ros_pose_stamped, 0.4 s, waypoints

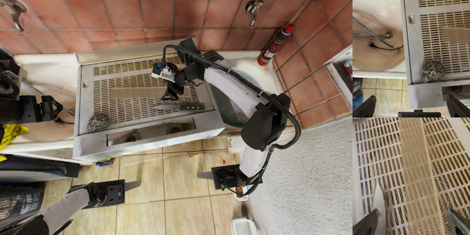R 393 -9 184, 9 65 -76, 98 -20 -6, 87. L 269 358 326, 47 1 -88, 0 -100 -1, 92. Camera 47 9 722, 36 -9 -93, -12 -99 5
right_pose: {position: {x: 0.3928, y: -0.0089, z: 0.1841}, orientation: {x: -0.731, y: -0.585, z: -0.254, w: 0.241}}
right_gripper: {position: 0.0875}
left_pose: {position: {x: 0.2689, y: 0.3576, z: 0.3257}, orientation: {x: -0.970, y: 0.001, z: -0.244, w: 0.003}}
left_gripper: {position: 0.0918}

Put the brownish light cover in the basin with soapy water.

right_pose: {position: {x: 0.3948, y: 0.0140, z: 0.1906}, orientation: {x: -0.686, y: -0.624, z: -0.264, w: 0.265}}
right_gripper: {position: 0.0870}
